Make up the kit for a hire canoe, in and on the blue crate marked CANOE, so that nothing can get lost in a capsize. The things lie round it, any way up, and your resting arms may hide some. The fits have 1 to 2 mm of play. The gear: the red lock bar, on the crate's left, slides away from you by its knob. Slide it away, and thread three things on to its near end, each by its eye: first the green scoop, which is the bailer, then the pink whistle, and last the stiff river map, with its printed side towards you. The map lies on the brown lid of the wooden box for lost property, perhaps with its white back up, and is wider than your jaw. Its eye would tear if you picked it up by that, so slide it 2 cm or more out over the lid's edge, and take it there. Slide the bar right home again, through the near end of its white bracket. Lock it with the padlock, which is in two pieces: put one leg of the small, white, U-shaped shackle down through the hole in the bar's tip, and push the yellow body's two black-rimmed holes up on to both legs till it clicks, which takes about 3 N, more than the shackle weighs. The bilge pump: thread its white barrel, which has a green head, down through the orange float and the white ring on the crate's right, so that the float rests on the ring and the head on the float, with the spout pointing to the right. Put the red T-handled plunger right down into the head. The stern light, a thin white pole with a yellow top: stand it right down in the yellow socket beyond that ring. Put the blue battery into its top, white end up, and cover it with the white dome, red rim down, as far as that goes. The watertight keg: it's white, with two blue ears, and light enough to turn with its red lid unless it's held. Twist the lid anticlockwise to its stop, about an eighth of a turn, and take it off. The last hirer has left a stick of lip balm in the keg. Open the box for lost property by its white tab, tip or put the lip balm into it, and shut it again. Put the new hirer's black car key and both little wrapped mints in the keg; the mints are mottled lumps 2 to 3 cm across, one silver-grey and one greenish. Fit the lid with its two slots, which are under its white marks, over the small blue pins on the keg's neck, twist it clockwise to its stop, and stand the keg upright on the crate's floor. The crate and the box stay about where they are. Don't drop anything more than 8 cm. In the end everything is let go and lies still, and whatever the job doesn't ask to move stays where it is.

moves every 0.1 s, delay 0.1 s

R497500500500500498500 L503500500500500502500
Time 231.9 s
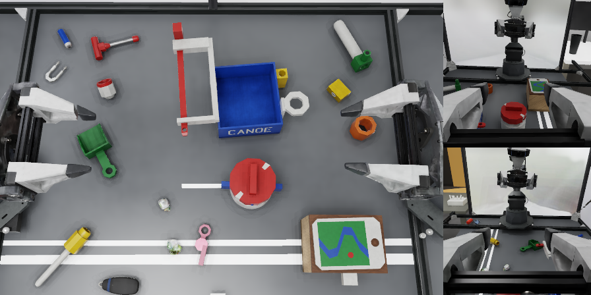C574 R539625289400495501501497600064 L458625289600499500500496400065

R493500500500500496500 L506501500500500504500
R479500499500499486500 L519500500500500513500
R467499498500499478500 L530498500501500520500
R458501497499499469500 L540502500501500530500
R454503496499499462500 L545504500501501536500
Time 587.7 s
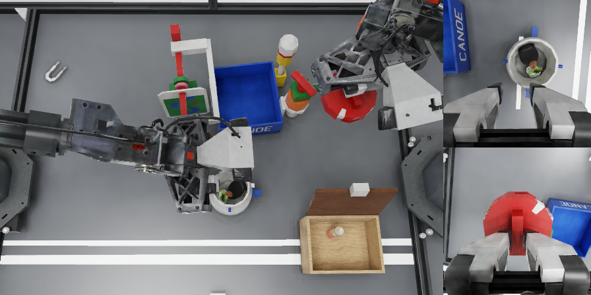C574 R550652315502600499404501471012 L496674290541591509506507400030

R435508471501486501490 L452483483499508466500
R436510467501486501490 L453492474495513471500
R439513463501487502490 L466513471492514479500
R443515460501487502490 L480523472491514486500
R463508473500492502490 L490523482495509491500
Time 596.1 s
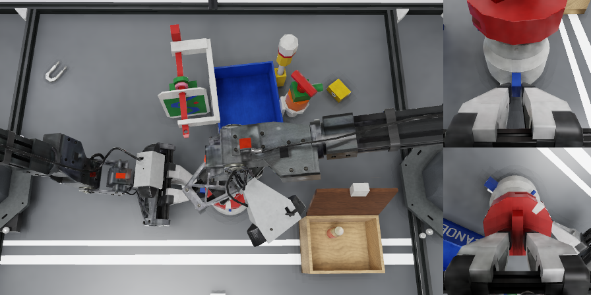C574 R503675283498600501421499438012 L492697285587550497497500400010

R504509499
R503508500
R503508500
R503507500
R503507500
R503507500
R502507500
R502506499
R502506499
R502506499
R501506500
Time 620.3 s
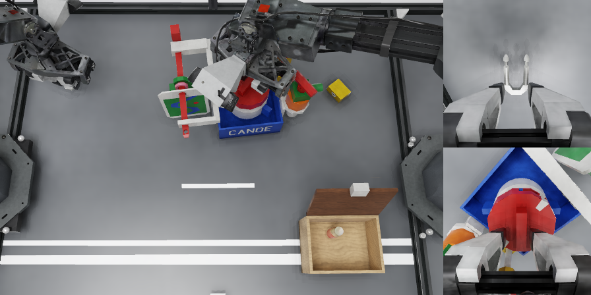C574 R513678333504600502422502563027 L419698341499600497599501484027

R503456467502510504510 L539492469502475499490
R508458450502513504506 L531498476502482499490
R515464440501515503500 L523505481502488499490
R523468438501516502500 L514510491502493499490
R527470438501517502500 L507515496
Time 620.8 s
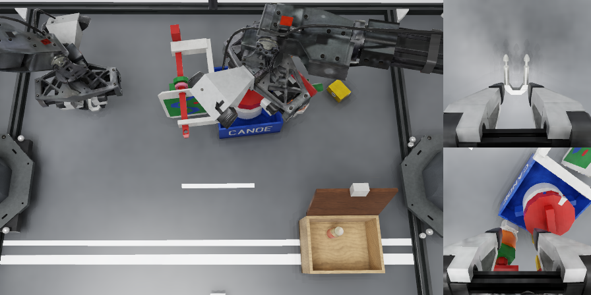C574 R517664317502600503438499579037 L433698330500600499598500517027

R533473441501518503500 L502513497
R537475443501519503500 L499509497
R542478447501520503500 L499504497
R546481449501520502500 L499502498
R549486455501520502500 L500501498
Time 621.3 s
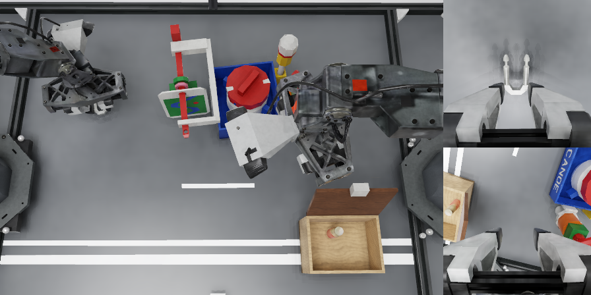C574 R532654293501600505469496595037 L434701329500600500598500520027

R550490459501520502500 L500501498
R543498469501516502500 L500501498
R536505477501512501500 L500501498
R522511487501507501500 L500501498
R511514494500503501500 L499501498
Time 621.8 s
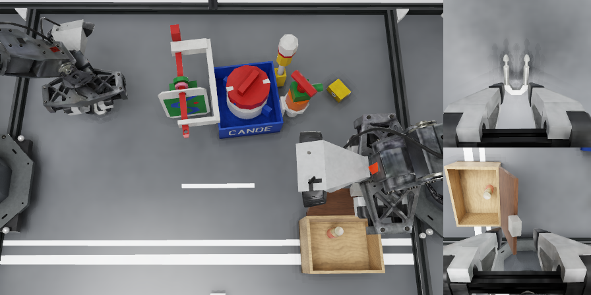C574 R551652279501600506497494600037 L434702329500600499598500520027

R504511498 L499501498
R502507498 L499501498
R500504498 L499501498
R500502498 L499501498
hold
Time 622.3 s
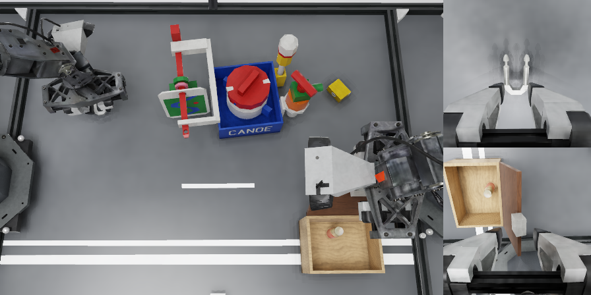C574 R553655278501600507499493600037 L434702329500600500598500519027

hold
hold
hold
hold
hold
hold
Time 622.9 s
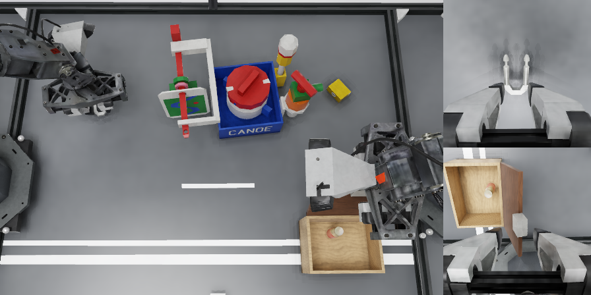C574 R553656278500600506499494600037 L434702329500600500598500519027

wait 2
L500501500
L500502500
L500505500
L501506500
L500508500
L500508500
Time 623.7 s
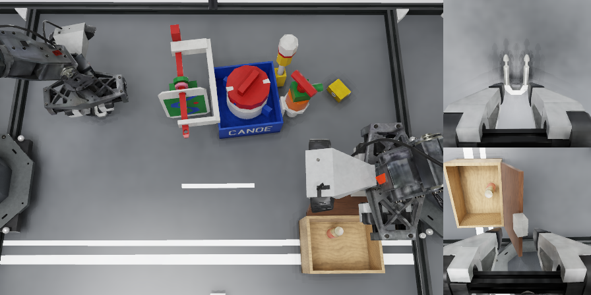C574 R553656278500600506499494600037 L434704329500600500598500519027

L500506500
L500504500
L501502501
hold
hold
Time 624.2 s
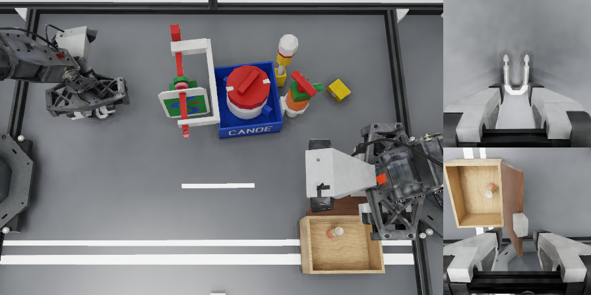C574 R553656278500600506499494600037 L434706329500600499598501519027

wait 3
R500501501
R500502501
R500508501 L500500500500500500518
R500513502 L500500500500500500518
R500517503 L500497500500500500515
R500518503499501499500 L500495500
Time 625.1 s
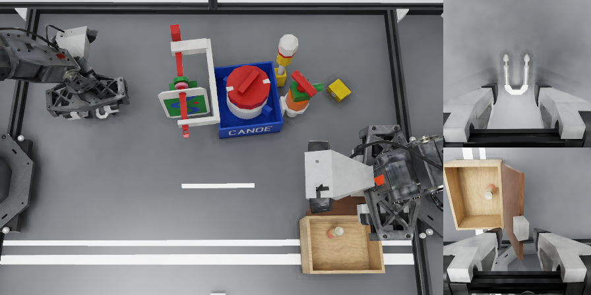C574 R553658278500600506499494600037 L434706329500600499598501519043

R500516503 L500486500
R500512503 L502476501
R500507498503500499492 L501473498502500502500
R500504495507500499492 L500475494502500505500
R501502488511499499495 L494488483507500515506
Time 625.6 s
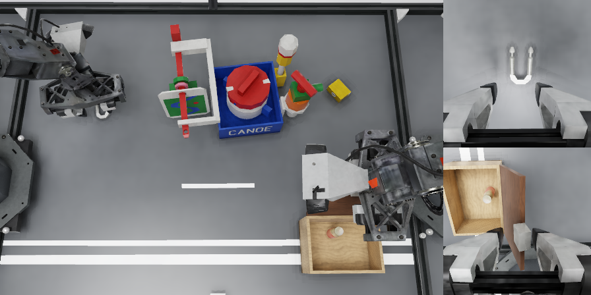C574 R553663277500600507500493600032 L432700327496600499598504519044

R500500483513499500500 L489500476512500522506
R498499478516499500500 L488505476521502525500
R497500476518498500500 L487506480527503526500
R497502474521498500500 L492501488535506519500
R497505473522499501500 L499496493539508513500
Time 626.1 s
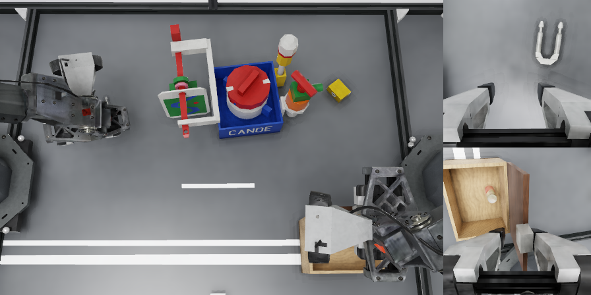C574 R554664269501596530500470596030 L428700317464590525592529527050

R498508473523499501500 L509491495541512504500
R498511475523498501500 L515487496541513498500
R497514477524499501500 L519487497536515492500
R497516478524499501500 L519488498531515490500
R497518480523499501500 L512495506520511493500
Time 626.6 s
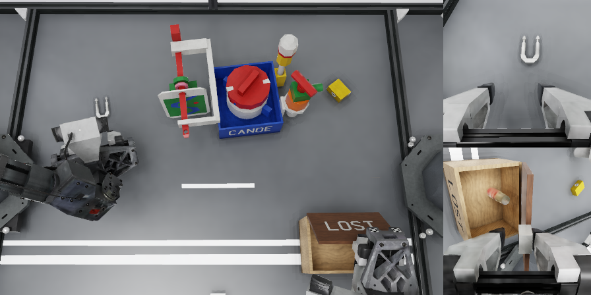C574 R554669257500580561499439580030 L435697313474560576596510526050

R498520483523500501500 L504501513511506497500
R497521484523500502500 L497503515505502500500
R497522485523500502500 L495503512503500501500
R497519488520499502500 L495501508
R498517490518499501500 L495499505
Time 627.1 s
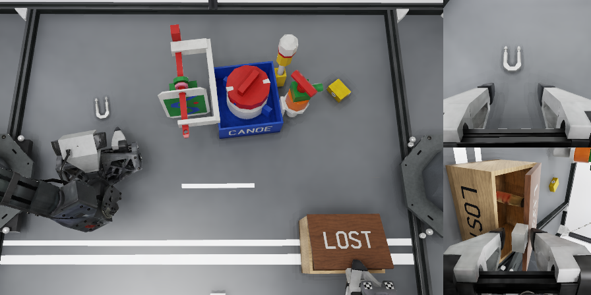C574 R554680249500554584498416554029 L438698316484551585598501518050

R498514494515500502500 L495499504
R497513497513500502500 L495499504
R497510499511500502500 L495499504
R497507500509501502500 L495498504
R497503499506501502500 L495498504
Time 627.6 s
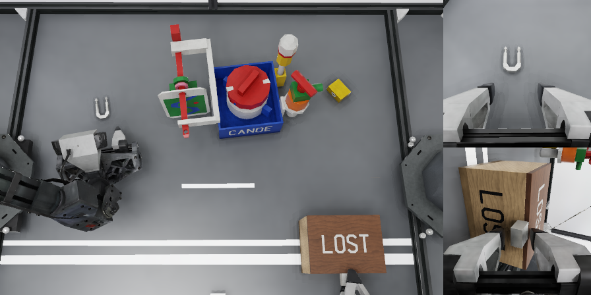C574 R554688247499535594497407535030 L438698316484551585598501518050

R498502498503500502500 L495498504
R498499491 L495498504
R498497484 L495498504
R498494476 L496498503
R499491472 L498499502
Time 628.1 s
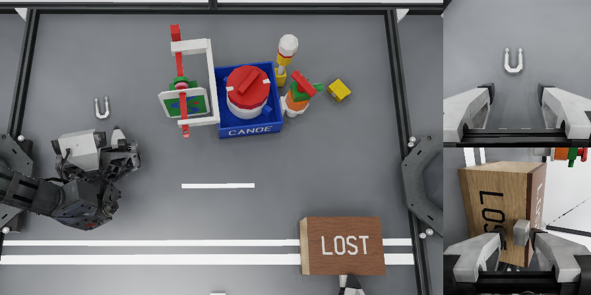C574 R554688244500531595499405531030 L437698317483550585598502519050

R500491478
R499491487
R498493495
R498494498
R498495500
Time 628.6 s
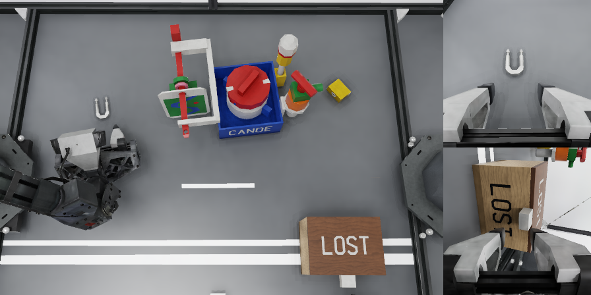C574 R554687237498532595499405532029 L437697317483550585598502519050

R498495500
R498495500
R498495500
R498495500
R498495500
R498496501
R498496501
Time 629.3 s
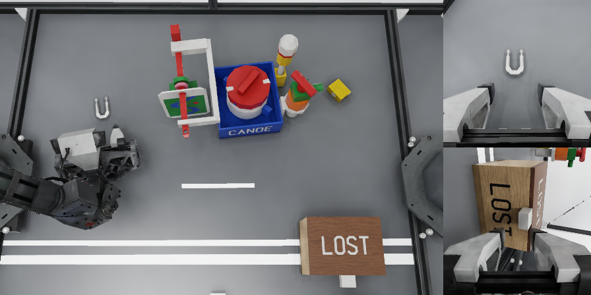C574 R554686237498532595499405532029 L436697317483550585598502519050

R498496501
R498496501
R498496501
R498496501
R499496500
R499497500
R499498500
R499498499
R499498500
R499498499
R499498499
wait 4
R497496502498501501500
R495494503496503502500
R485484510487508506534
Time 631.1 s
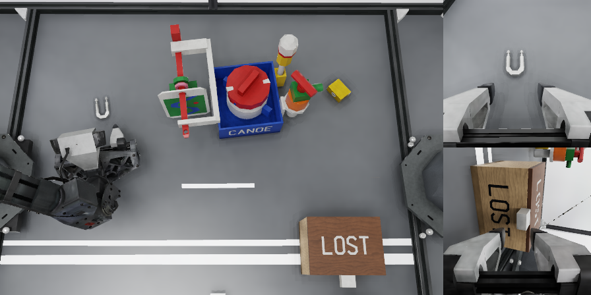C574 R554686236498532595499405532029 L436697317482549585598502519050

R476474516479513510534
R467462525472518515521
R463456531469521518500
R464454536469522521500
R466454539470522522500
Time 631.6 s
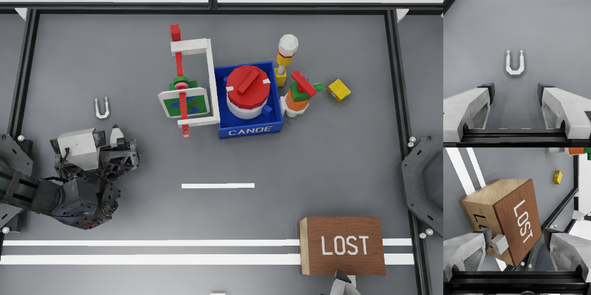C574 R541672245508563577526424560063 L436697317482549585598502519050

R470464544474523520500
R471474549477525519500
R473489557480527516500
R474498562482529514500
R479503566484530513500
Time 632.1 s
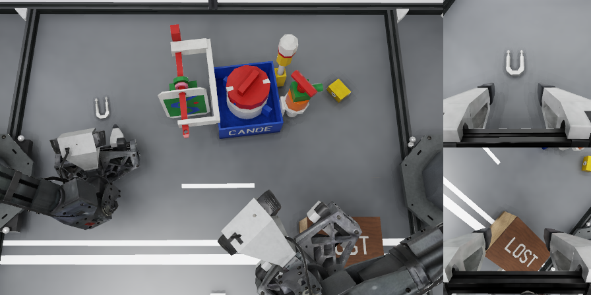C574 R528658267508589545568462563063 L436697317482549585598502519050

R482504567485530514500
R486503568486530515500
R489502568487530516500
R494500569488531516500
R498500569489531517500
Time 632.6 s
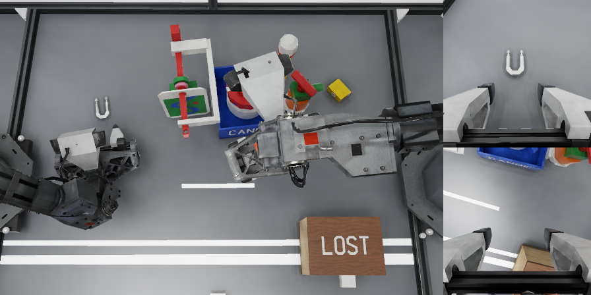C574 R521659298503598522596491528063 L436697317482549585598502519050

R503498568491531517500
R506497568492531517500
R512496567493530517500
R515495568495530518500
R520493566496529518500
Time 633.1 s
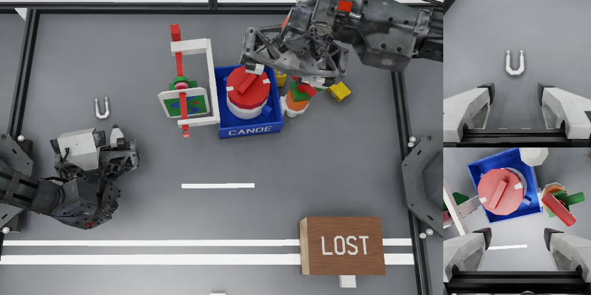C574 R524656330485598513596517480063 L436697317482549585598502519050

R523493565497529517500
R528492562498529517500
R531493560499528517500
R533500548498525513500
R533508536497521510500
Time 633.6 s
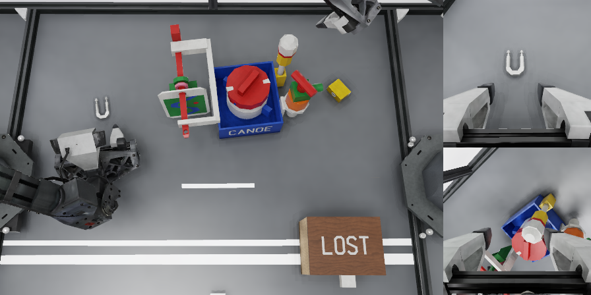C574 R538652358469593521571538440063 L436697317482549585598502519050

R530527511494514502500
R527541492491508497500
R525552474488503493500
R526556466486501491500
R528555462486500490500
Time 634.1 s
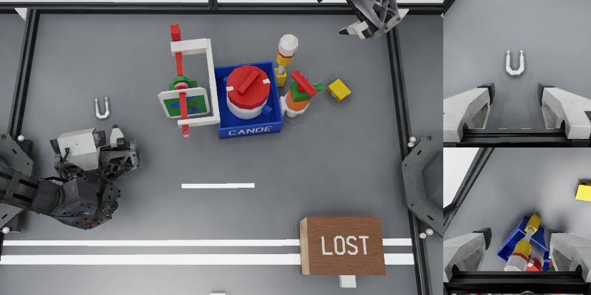C574 R552666359474595515560529425063 L436697317482549585598502519050

R530554460486500489500
R526550464488500491500
R521546469490500493500
R512538479493500495500
R506533486495500497500
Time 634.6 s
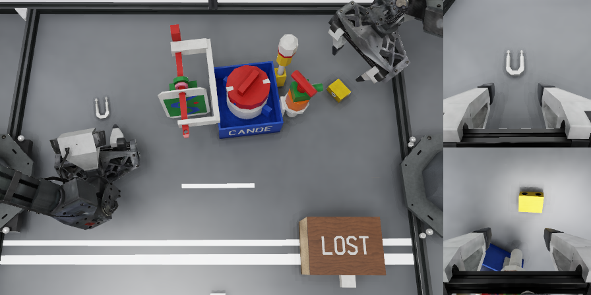C574 R563685345487599500562508422063 L436697317482549585598502519050

R502524492497500498500
R500518494
R500513495
R500510495
R499509495
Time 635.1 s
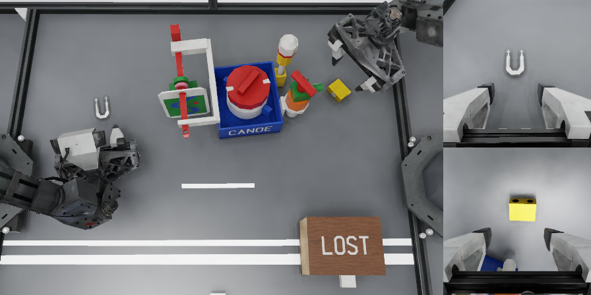C574 R564690343488599498562506422063 L436697317482549585598502519050

R500509495
R500509495
R500508495
R500508495
R500508495
R500508495
R500508495
R499507496
R499504497
R499502498
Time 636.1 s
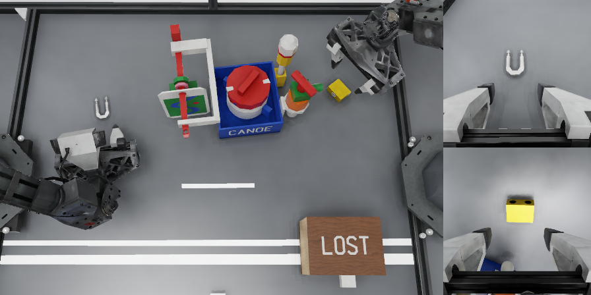C574 R564692342489599497562504422063 L436697317482549585598502519050

R500502499
R499502499
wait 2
R499502499
R499504499
R499507498500500498500
R498508497500500497500
R498508497500500497500
R499508498500501497500
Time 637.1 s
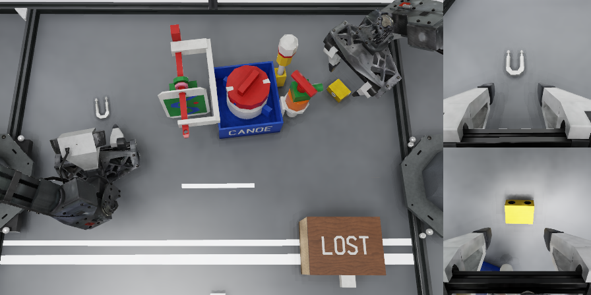C574 R563694342491600497562503422063 L436697317482549585598502519050

R499509499
R499509499501500497500
R499508499
R499508498501500497500
R499508498
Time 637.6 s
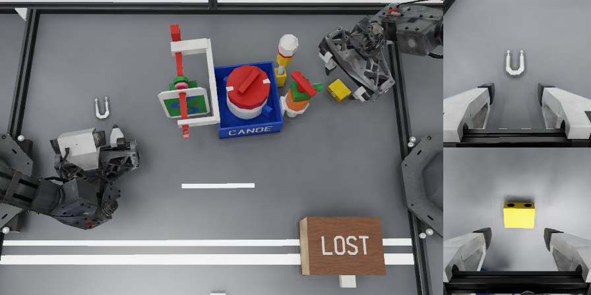C574 R562697341494600498562502421063 L436697317482549585598502519050

R500509498
R500509499
R501509499
R500509499
R501509499
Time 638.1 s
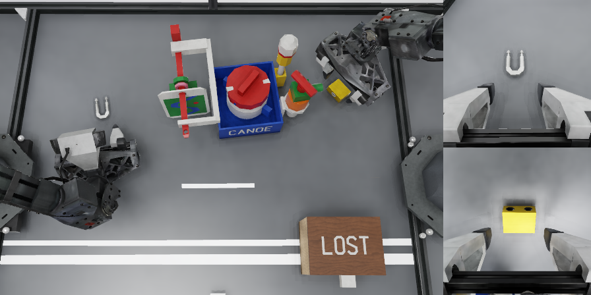C574 R562701341496600498562501421063 L436697317482549585598502519050

R501509499
R500509498
R500509499
R501509498
R501507499
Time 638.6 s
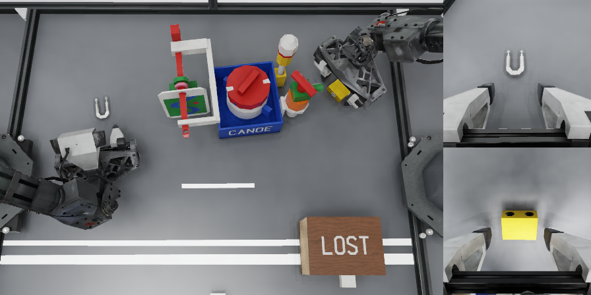C574 R562705341496600498562501421063 L436697317482549585598502519050

R500506499
R501504498
R501502498
R500500500
hold
R500499500
R500498500
R500497500
R499497501
